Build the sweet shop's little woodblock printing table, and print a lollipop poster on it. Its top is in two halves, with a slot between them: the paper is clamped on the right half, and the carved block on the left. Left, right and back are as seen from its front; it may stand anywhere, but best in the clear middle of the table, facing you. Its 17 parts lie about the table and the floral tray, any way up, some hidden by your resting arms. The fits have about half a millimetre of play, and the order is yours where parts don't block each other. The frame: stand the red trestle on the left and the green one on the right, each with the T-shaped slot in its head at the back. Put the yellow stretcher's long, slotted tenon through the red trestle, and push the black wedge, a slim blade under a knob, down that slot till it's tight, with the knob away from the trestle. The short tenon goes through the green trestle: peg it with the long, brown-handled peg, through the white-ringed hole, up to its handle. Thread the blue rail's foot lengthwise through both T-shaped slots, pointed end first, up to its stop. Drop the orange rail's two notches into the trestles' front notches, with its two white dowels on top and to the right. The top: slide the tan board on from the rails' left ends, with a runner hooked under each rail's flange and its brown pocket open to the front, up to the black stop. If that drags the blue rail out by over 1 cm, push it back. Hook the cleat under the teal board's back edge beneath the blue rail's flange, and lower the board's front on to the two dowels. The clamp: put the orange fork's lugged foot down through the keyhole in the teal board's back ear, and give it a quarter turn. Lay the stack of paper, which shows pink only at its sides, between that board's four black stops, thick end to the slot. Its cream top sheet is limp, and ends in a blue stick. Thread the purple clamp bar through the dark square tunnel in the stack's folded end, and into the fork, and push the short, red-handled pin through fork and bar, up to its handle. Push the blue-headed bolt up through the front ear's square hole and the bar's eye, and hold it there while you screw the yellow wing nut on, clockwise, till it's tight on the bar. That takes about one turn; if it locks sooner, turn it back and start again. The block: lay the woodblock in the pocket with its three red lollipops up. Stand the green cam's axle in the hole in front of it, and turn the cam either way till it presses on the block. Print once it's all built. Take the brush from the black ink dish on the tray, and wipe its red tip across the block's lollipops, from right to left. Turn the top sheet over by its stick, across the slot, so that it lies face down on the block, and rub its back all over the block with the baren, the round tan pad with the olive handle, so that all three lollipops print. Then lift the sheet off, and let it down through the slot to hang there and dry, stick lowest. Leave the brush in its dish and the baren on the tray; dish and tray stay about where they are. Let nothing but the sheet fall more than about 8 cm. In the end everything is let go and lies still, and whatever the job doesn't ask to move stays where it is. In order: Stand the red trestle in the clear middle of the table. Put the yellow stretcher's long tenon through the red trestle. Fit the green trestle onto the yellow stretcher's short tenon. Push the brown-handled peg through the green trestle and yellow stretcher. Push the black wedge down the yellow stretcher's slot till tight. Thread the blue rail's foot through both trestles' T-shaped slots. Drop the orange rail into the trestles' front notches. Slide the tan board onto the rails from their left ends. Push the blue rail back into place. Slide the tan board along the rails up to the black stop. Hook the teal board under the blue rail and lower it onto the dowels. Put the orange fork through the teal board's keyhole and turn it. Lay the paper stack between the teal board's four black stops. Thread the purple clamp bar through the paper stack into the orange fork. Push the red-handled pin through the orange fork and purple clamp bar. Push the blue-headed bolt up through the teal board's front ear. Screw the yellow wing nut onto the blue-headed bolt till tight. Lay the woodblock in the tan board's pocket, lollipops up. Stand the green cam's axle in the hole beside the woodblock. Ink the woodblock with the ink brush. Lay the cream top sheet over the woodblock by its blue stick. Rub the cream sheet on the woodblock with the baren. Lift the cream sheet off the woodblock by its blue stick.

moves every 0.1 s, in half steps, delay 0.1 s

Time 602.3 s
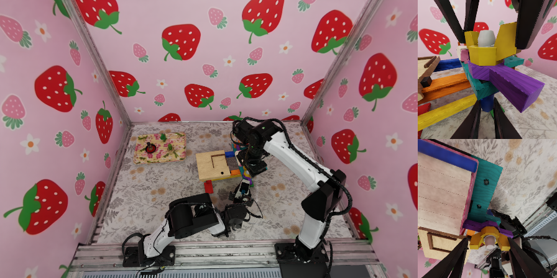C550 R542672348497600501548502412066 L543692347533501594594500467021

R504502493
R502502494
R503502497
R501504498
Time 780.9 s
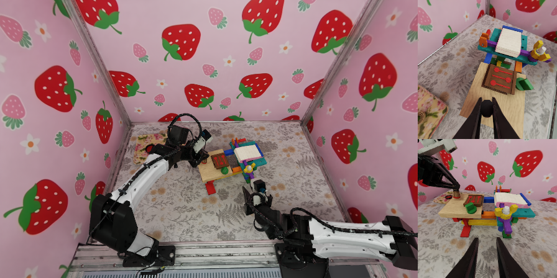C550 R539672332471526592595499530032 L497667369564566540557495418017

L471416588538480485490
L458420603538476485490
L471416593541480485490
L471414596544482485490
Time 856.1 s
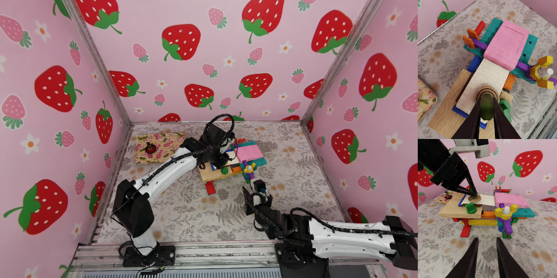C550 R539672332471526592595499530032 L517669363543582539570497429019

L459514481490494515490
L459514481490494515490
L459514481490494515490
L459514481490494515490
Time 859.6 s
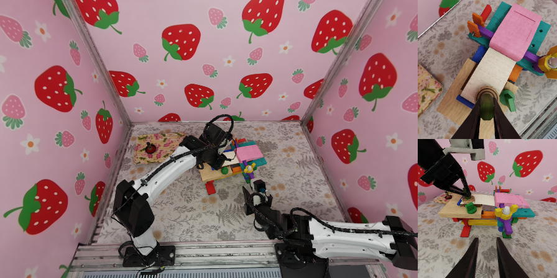C550 R539672332471526592595499530032 L512670361534587537572501431019

L480518496497498510490
L477520493494498510490
L475522492494498510490
L475526492493498512490
L475526492493498512490
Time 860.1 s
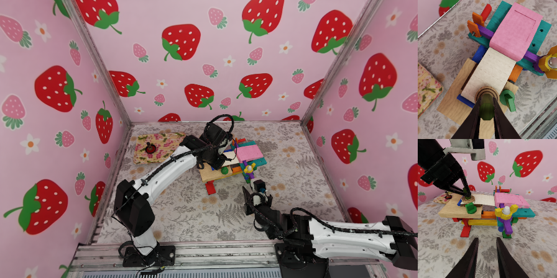C550 R539672332471526592595499530032 L512670361534587537572501431019

L475524492493498512490
L481522492494498510490
L487520494494500510490
L490518494495500509490
L494514495496500507490
L498512499498500506490
L498512499498500506490
L498512499498500506490
L498512499498500506490
L498512499498500506490
L498510499498500506490
L498510499498500506490
L498510499
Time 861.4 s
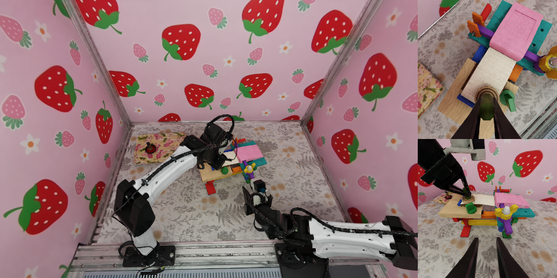C550 R539672332471526592595499530032 L512670361533587537572502431019

L498510499
L498512499
L498510499
L498510499
L498510499
L498512499
L497498503499500502490
L498486506500498500490
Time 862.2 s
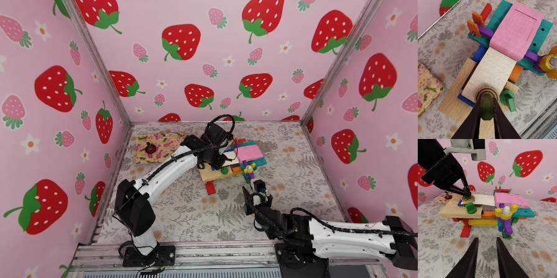C550 R539672332471526592595499530032 L512670361532587537572502431019

L499476507501498496490
L501464508502498494490
L504464508504500493490
L508466512506500490490
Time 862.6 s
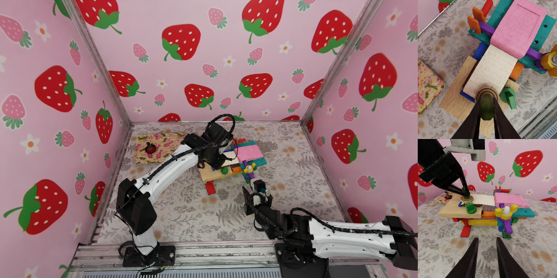C550 R539672332471526592595499530032 L511669361529589534573503431019

L530460523509500486490
L550454531512502486490
L563462540512502486490
L571472549514500483490
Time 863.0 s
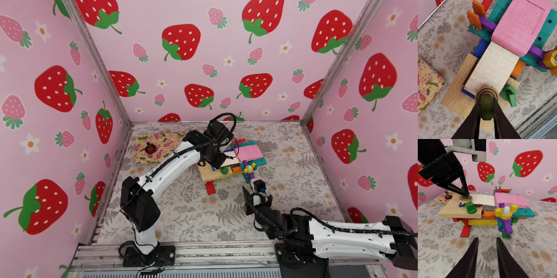C550 R539672332471526592595499530032 L511669361525592531573504431019

L566484545515500479490
L560496540517502477490
L554506532514502478490
L552514531511502481490
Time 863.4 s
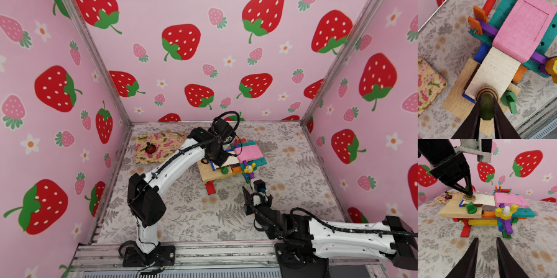C550 R539672332471526592595499530032 L513669363524591533573505432019

L549520528509502484490
L548526524504504485490
L548526524504504485490
L549526526504504485490
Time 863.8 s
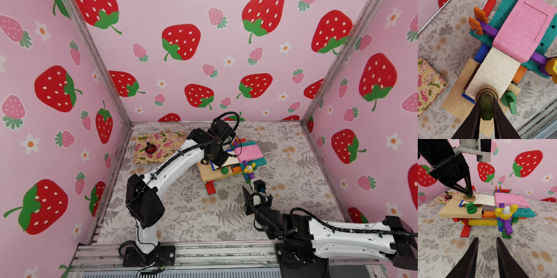C550 R539672332471526592595499530032 L513669363524591533574505432019

L539528525503502487490
L529528524505502488490
L523528522503502487490
L520528520502502488490
L517528517502502488490
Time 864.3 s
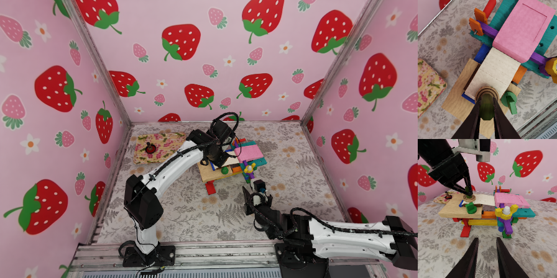C550 R539672332471526592595499530032 L513670363526590535574505432019

L511526515501502490490
L504526514499502492490
L498526512498504493490
L492526509497504495490
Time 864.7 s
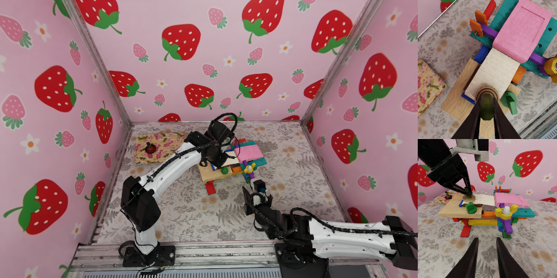C550 R539672332471526592595499530032 L513670363528589536574504432019

L486526507
L479526506
L473526504
L467526501
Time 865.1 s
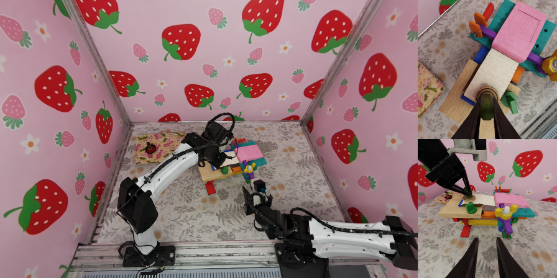C550 R539672332471526592595499530032 L512670363533588536572501431019

L462526499496498505490
L463524500495496506490
L464524499495496509490
L466524500494496510490
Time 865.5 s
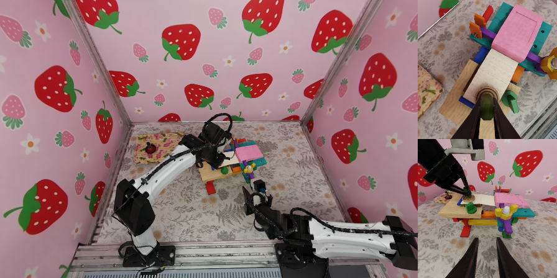C550 R539672332471526592595499530032 L512670363535586536572500430019

L472522500495496509490
L477518502496496507490
L480518502496498507490
L486514504498498506490
L491510508499498504490
L489510507
L489510507
L489510507
L489510507
L489510507
L489510507
L489510507
L489510507
L489510507
L489510507
L489510507
L489510507
L489510507
L496500505500498500490
L500488503503498497490
L503476503502498494490
L506464502504498493490
L505448504504498493490
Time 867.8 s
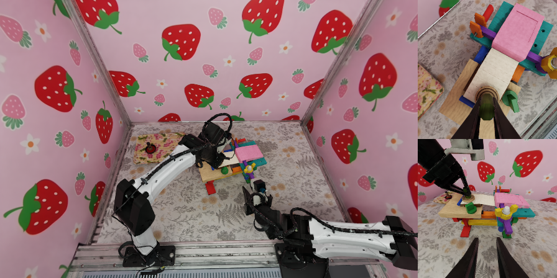C550 R539672332471526592595499530032 L511670362533587535572501431019

L506432508506498490490
L506416521509500486490
L506400536513500482490
L499406567518500476490
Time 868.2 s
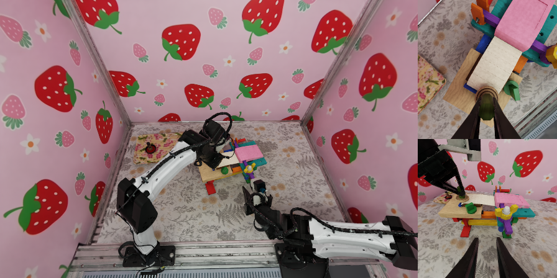C550 R539672332471526592595499530032 L507668361526592529573501432019

L490418586522502474490
L484436594522504474490
L507438576525508474490
L511440577527510471490
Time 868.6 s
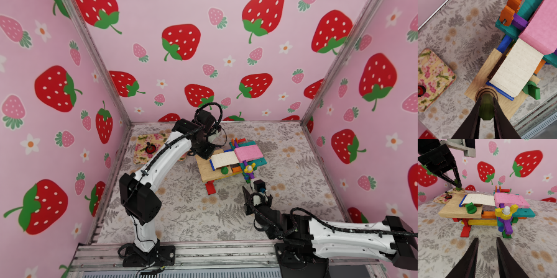C550 R539672332471526592595499530032 L497667370522593528577501436019

L507440582530512470490
L498442595531512469490
L505438588533510470490
L505442588534510471490
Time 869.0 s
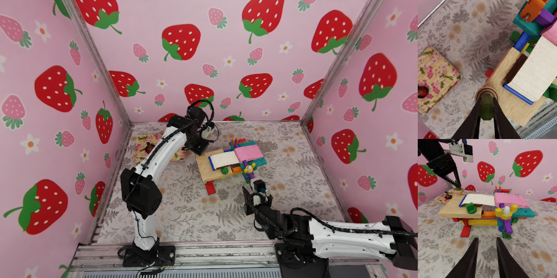C550 R539672332471526592595499530032 L490671377522594525577499437019

L505442590537512471490
L497446602539510470490
L504440595539508470490
L500444597540508471490
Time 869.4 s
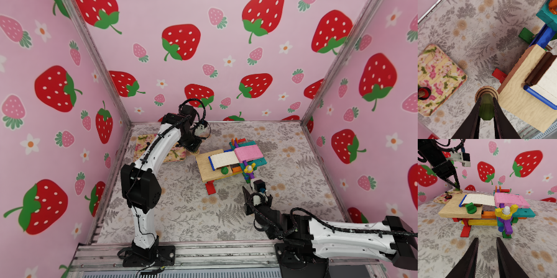C550 R539672332471526592595499530032 L482675382523595523578497437019

L500444597542512472490
L489450606543512474490
L497444597542510475490
L493448596543510476490
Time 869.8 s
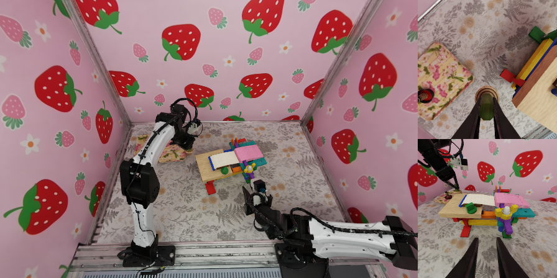C550 R539672332471526592595499530032 L475680388524594523578495437019

L493448596543510476490
L482456602543510476490
L490454593542508478490
L485458595544508479490
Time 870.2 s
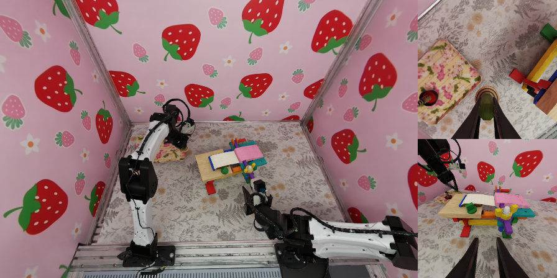C550 R539672332471526592595499530032 L467685393525594522578494438019

L485458595545510481490
L474468599544510479490
L485466589541510482490
L481472588541510482490
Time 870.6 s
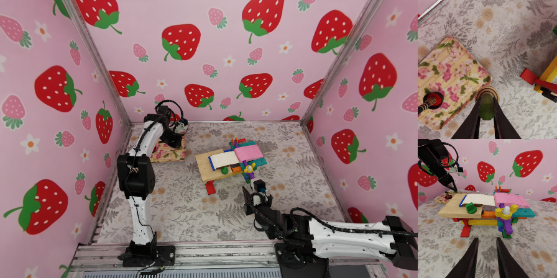C550 R539672332471526592595499530032 L460690397526594523578493438019

L482472587543510484490
L472482592544510482490
L482476584543508484490
L480486583541508485490
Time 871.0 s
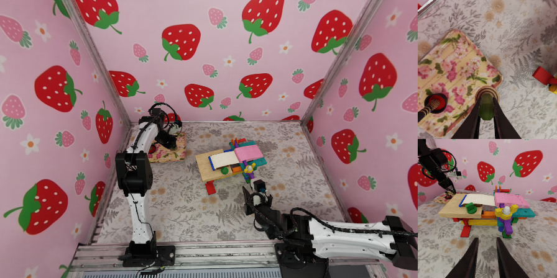C550 R539672332471526592595499530032 L452697400528593524578492438019

L483490582543510486490
L482496587543510486490
L486486582543510486490
L493484580543508486490
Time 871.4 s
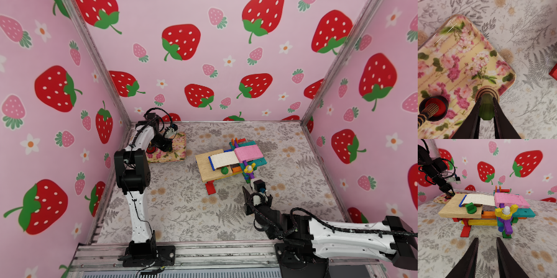C550 R539672332471526592595499530032 L447706402528593523578491438019

L502476578544510488490
L508474580544510488490
L508474580544508488490
L508468577542506488490
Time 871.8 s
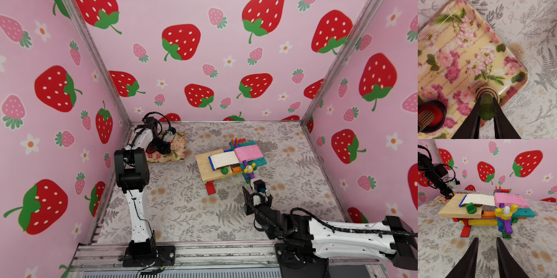C550 R539672332471526592595499530032 L445712402529593523577492436019

L509462576542506488490
L511458577542506488490
L512462573542506488490
L512468573540506489490
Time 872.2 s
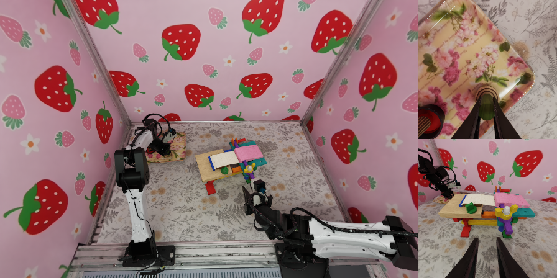C550 R539672332471526592595499530032 L445713403530592524577492436019

L513474571540506489490
L512478570539506494490
L509476570539506494490
L509476570536506494490
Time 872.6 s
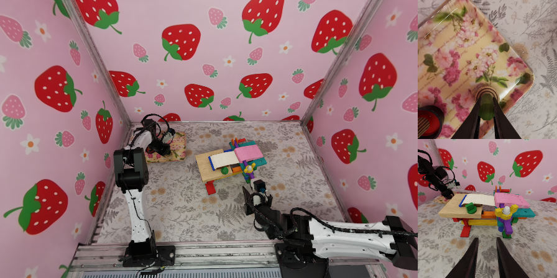C550 R539672332471526592595499530032 L445713403532591526577491436019

L507476569535504496490
L509476567535504496490
L509476567535504496490
L509476567535504496490
L509476567535504496490
L507476566535504496490
L507476566535504496490
L507476566535504496490
L507476566534504497490
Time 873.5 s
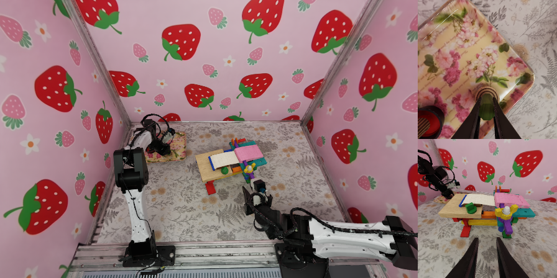C550 R539672332471526592595499530032 L445713403533591527577491436019

L507476566534504497490
L507476563532504496490
L505476559531504497490
L505476556528504498490
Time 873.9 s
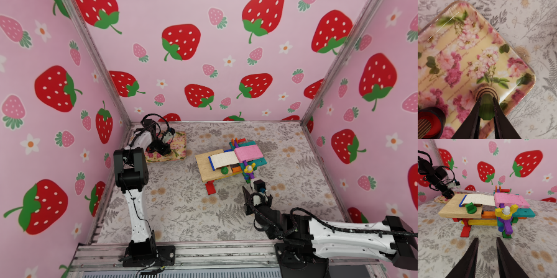C550 R539672332471526592595499530032 L445713405533590529576493436019

L505476554528504498490
L503476549525502498490
L504476542523502498490
L503476534517502499490
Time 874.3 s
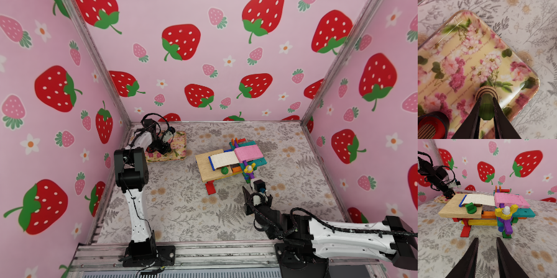C550 R539672332471526592595499530032 L445713408534588533576496435019

L504476527515502497490
L503476521513502498490
L504476517510500498490
L502480510507500498490
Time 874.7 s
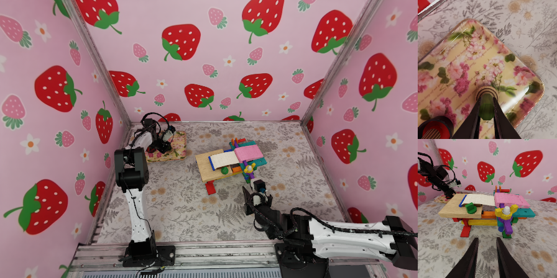C550 R539672332471526592595499530032 L445713411534586537575498434019

L502482507
L502484504
L500484503
L500486503
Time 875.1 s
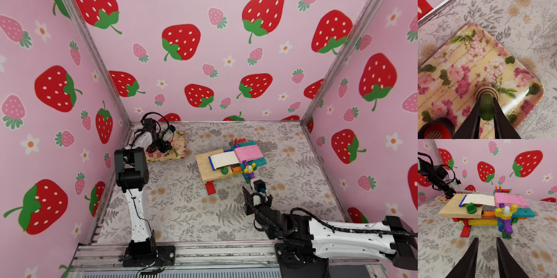C550 R539672332471526592595499530032 L445713411535586538575499434019

L500486503
L499486502
L499486502
L499486502
L499486502
L499486502
L499488502
L499492502
hold
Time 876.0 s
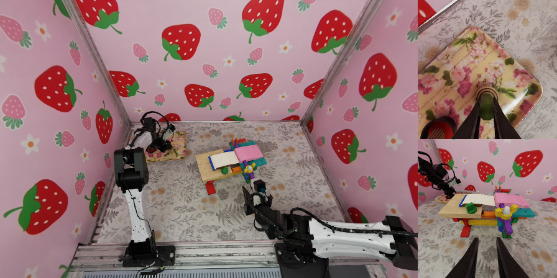C550 R539672332471526592595499530032 L445711412535585539575500434019

hold
L500504497
L500504497
L500504497
L500504497
hold
L501510498
L504514498
L506520500499502502490
L506520500
L506526500
L506530500
L506532500
L505532497
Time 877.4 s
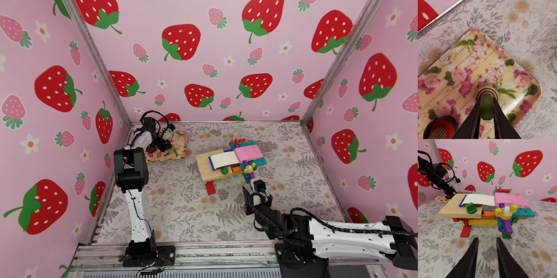C550 R539672332471526592595499530032 L445710412535585540575500434019

L507532495
L505532494
L505532494
L505532494
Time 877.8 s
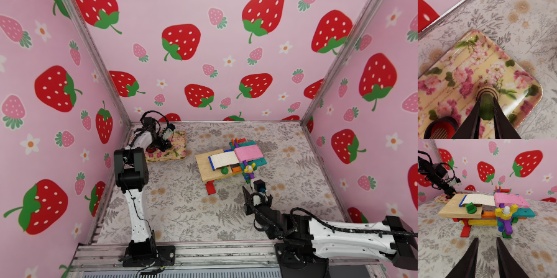C550 R539672332471526592595499530032 L446710412535585540575500434019

L505530494
L503524497
L500520500
L498518499
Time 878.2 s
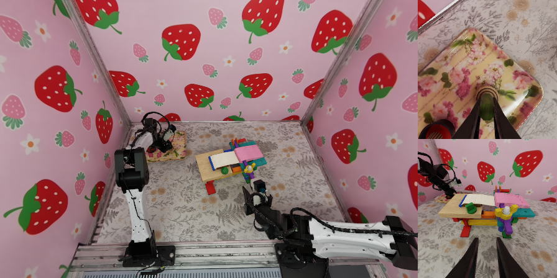C550 R539672332471526592595499530032 L446712412535585540575500434019

L497516497
L497508497
L498504499
L498504499
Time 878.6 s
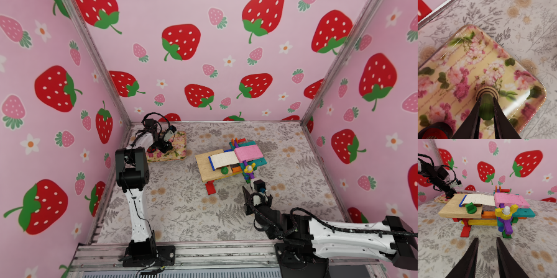C550 R539672332471526592595499530032 L447713412535585539575500433019

L498504499
L498504499
L498504499
L498504499
L498504499
L498504499
L498504499
L498504499
L498504499499500502527
L498504499499500502527
L498502499498500499522
L502490501
L503482503
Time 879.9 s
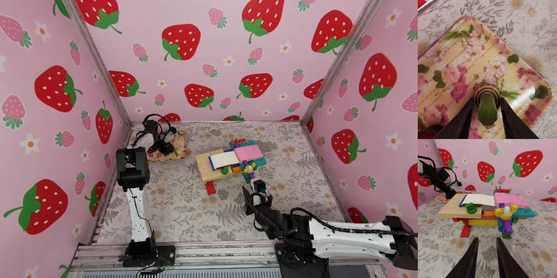C550 R539672332471526592595499530032 L446716411534586537575499434045

L503482503
L503482503
L503482503
L503482503
L503484503
L502484504
L502484504
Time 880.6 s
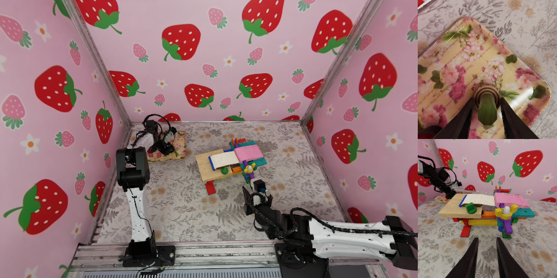C550 R539672332471526592595499530032 L447716411535586537575498433045

L499484504
L499486504
L499486504
L499488504
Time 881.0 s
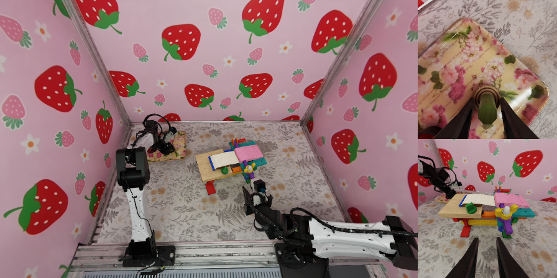C550 R539672332471526592595499530032 L447715411536586537574498433045

L499492504
L499496502
L499502502
hold
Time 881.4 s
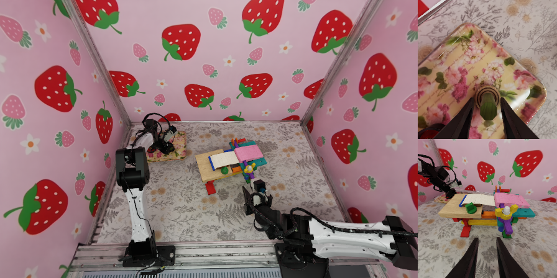C550 R539672332471526592595499530032 L447714411535585538574499433045

hold
L491480495
L483458489502498501500
L483438483
L480426480
L503410474503504500500
L531402469503508500500
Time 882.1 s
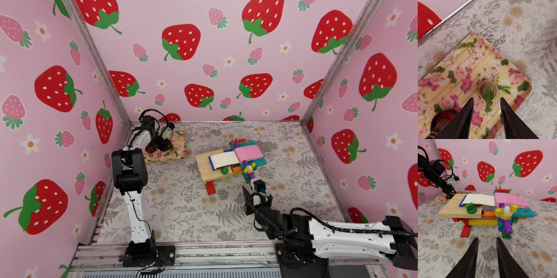C550 R539672332471526592595499530032 L445702410535584541575501434045

L555398457501512498540
L567396449503514497540
L578402438503518497526
L579412431500518497507
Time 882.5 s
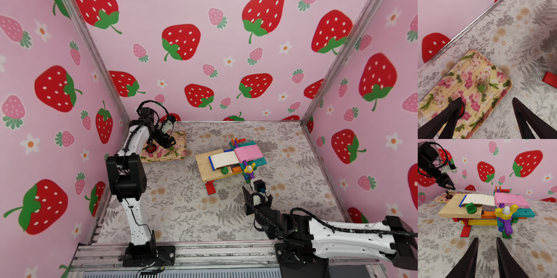C550 R539672332471526592595499530032 L453683404538582544571505429087

L578428422497520497500
L581440416494522498500
L577464418491522498500
L571482421490522499500
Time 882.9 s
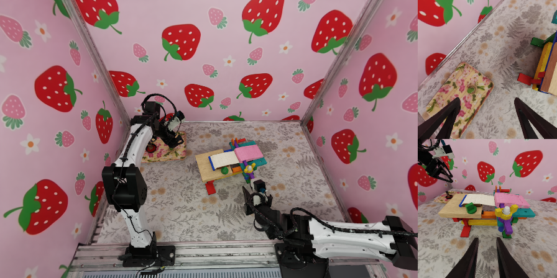C550 R539672332471526592595499530032 L466667393543580542562507422090

L565498426490520499500
L562514427487522500500
L563522428487522500500
L565522429489524501500
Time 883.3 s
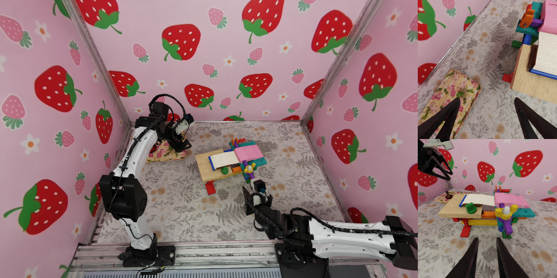C550 R539672332471526592595499530032 L477664383548580536554506416090

L566526428489524501500
L565528429490526502500
L561532434490524502500
L543530452490518502500
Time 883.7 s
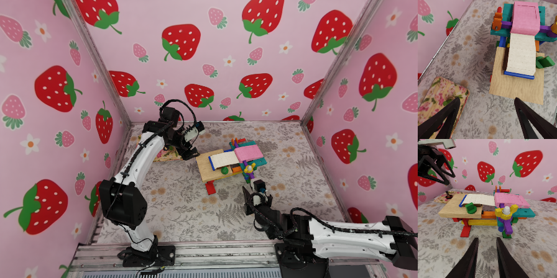C550 R539672332471526592595499530032 L488664372552581528542504409090

L533530460490514502500
L528528464493512502500
L529528462493512502500
L528524466493512502500
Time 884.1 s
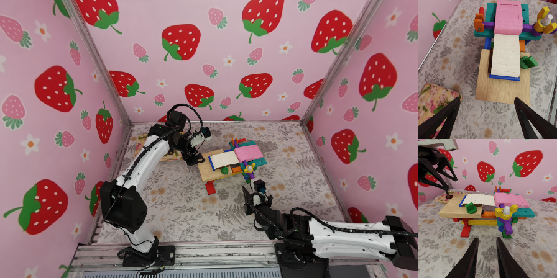C550 R539672332471526592595499530032 L493666366554581522536502407090

L522522477494510500500
L517524480493506502500
L515524479493506502500
L517522480496506502500
